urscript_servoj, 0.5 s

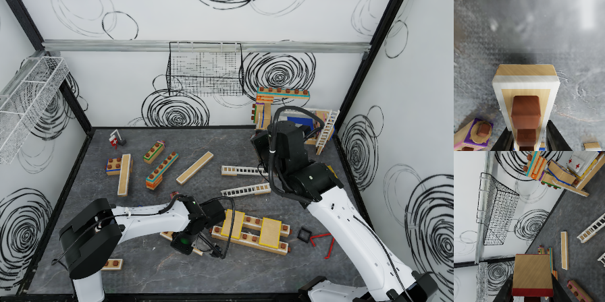R joints 29 71 78 -33 13 80, 352 -151 365, 88 22 -42, -32 -38 -87, 31. L joints -57 108 69 -58 -13 56, 195 71 37, 12 21 -97, -91 42 -2, 31. Camera -131 -49 897, 64 -2 -77, -1 -100 1
servoj([0.5047, 1.2351, 1.3652, -0.5761, 0.2256, 1.3973]) # right
rq_move(166) # right
servoj([-0.9878, 1.8812, 1.2014, -1.0151, -0.2198, 0.9824]) # left
rq_move(166) # left

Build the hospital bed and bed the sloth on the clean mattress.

servoj([0.5047, 1.2360, 1.3652, -0.5761, 0.2256, 1.3973]) # right
rq_move(255) # right
servoj([-0.9885, 1.9250, 1.1811, -0.9675, -0.2197, 0.9816]) # left
rq_move(255) # left
